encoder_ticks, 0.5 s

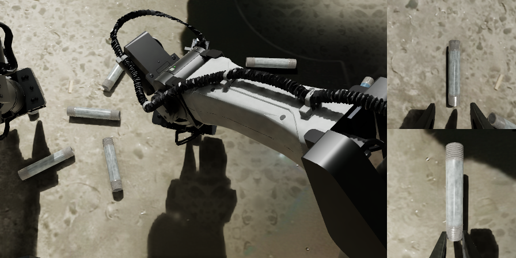R joints 44 107 72 -43 16 54, 306 3 54, 34 -6 -94, -20 -98 -1, 19. L joints 11 89 47 -21 -5 -12, 337 310 55, 43 17 -89, 40 -92 2, 42. Camera 7 -1 682, 40 0 -92, 0 -100 0
2550,3268,2865,1564,2233,2664,19,2173,3057,2579,1810,1994,1914,42

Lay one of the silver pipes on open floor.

2521,3361,2957,1648,2207,2493,0,2173,3057,2579,1810,1994,1914,42
